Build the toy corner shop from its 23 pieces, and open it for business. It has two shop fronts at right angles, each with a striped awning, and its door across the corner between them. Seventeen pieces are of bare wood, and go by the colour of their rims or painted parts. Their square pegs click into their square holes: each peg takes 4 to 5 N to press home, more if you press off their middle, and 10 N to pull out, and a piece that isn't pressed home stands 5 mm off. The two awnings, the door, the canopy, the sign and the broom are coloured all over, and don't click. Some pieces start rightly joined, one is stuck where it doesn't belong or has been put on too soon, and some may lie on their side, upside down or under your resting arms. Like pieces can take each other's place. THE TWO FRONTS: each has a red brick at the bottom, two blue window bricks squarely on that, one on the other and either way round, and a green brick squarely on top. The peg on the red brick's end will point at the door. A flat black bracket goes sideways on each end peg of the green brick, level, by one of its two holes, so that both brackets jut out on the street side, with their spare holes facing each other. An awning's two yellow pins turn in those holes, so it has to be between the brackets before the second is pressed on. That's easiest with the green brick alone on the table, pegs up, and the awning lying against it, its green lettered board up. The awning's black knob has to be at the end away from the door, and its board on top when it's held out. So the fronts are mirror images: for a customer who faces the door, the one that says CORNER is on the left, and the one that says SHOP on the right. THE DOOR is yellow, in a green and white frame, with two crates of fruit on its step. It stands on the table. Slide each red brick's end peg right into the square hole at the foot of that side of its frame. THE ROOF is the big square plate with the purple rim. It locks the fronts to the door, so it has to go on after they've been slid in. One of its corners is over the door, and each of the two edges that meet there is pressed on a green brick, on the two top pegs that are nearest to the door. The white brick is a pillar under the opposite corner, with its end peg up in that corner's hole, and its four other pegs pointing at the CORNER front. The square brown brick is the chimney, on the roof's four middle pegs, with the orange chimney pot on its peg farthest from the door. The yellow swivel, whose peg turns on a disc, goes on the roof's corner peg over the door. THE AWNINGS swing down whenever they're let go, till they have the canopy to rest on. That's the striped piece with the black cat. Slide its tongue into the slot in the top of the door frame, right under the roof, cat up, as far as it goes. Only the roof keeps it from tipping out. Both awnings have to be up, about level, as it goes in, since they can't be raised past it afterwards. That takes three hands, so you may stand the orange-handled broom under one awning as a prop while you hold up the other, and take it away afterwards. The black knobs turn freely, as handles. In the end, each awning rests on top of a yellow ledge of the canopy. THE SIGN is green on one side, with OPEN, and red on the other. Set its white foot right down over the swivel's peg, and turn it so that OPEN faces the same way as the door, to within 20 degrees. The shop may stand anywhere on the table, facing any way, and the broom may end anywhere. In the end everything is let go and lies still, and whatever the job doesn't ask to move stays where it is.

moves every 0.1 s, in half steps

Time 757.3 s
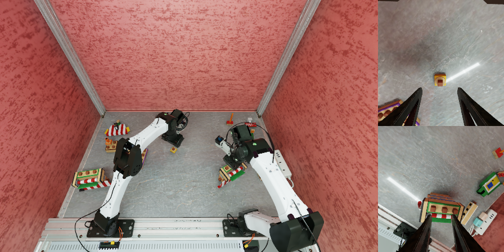C550 R551677345490594532571484569037 L481709387507599513585501447066

L484514476486500507500
L484520476486500507500
L484520476486500507500
L484516476488500505500
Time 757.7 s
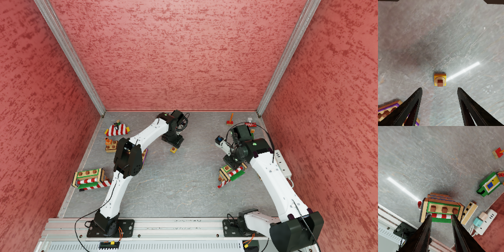C550 R551677345490594532571484569037 L481711386506599511585501447066

L484512479489500507500
L485508480491500505500
L488502483491500505500
L487502481491500505500
L487502481491500505500
L488502483492500504500
L488502483492500504500
L487502481491500505500
L487502481491500505500
L487500481491500505500
L488500483491500505500
L488500483492500504500
L488500483492500504500
L489500485492500504500
L487500481491500505500
L488516483491500505500
L490530484492500504500
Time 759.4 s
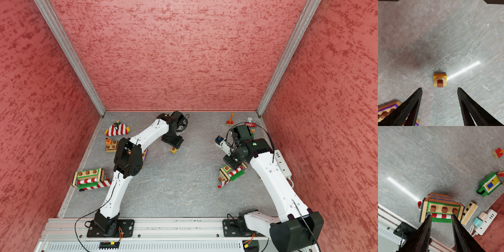C550 R551677345490594532571484569037 L481712385506599510585501447066

L490540484491500505500
L492540485491500505500
L493530489493500502500
L493526489493500502500
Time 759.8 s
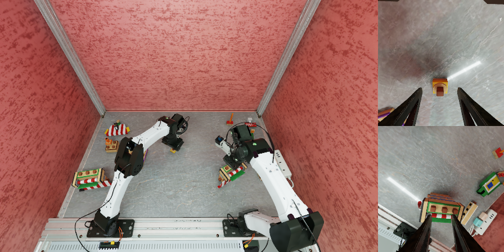C550 R551677345490594532571484569037 L481718385505599509585501447066

L492520485492500504500
L493518486492500504500
L492520485492500504500
L490526484492500504500
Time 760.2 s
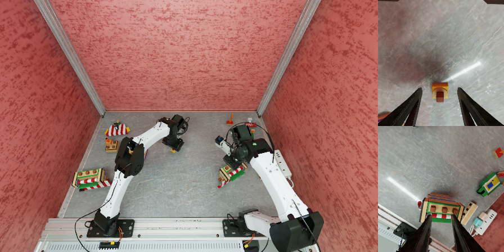C550 R551677345490594532571484569037 L481720386506599510585501447066

L488522483491500505500
L488516483491500505500
L490508484492500504500
L490504484492500504500
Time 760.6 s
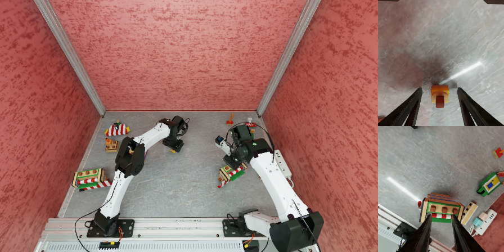C550 R551677345490594532571484569037 L481722386506599510585501447066

L488504483492500504500
L490504481491500505500
L490504481491500505500
L490504481491500505500
L490504481491500505500
L488504483491500505500
L488504483491500505500
L488504483491500505500
L490502481491500505500
L488502483492500504500
L492500485492500504500
L492500485492500504500
L492500485492500504500
L492500485493500502500
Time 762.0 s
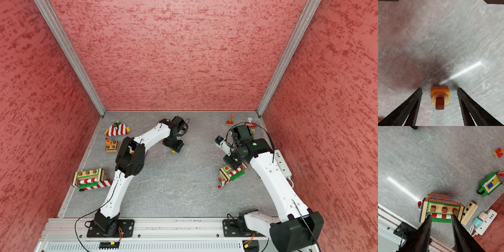C550 R551677345490594532571484569037 L481722386505599510585501447066

L492498485493500502500
L493498489495500503500
L493498489
L493498489
